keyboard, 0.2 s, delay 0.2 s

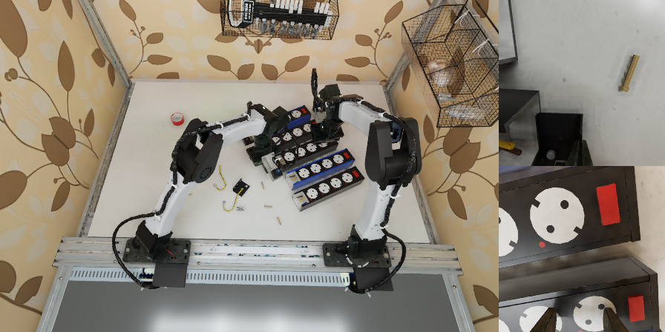R 258 825 578, -4 98 18, 97 0 23, 40. L 51 857 493, 7 99 -11, -90 2 -44, 2. Camera 884, 0 87 50, 100 0 0

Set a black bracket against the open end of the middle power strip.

R> w1 x1 L> a1 w1 x2
